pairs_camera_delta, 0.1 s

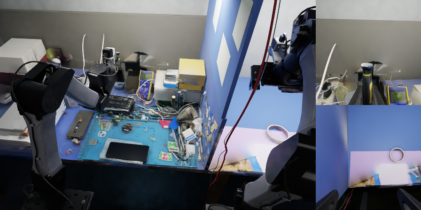R 325 -53 624, 5 29 95, 99 9 -7, 92. L -173 -184 908, 17 -73 66, 98 11 -13, 16. Camera 709, 0 -72 -69

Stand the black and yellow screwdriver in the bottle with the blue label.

R: position x=+0 y=+0 z=+0 | L: position x=-12 y=-37 z=+57 rotation rx=-3.4 ry=+0.4 rz=+1.6 grip=-16
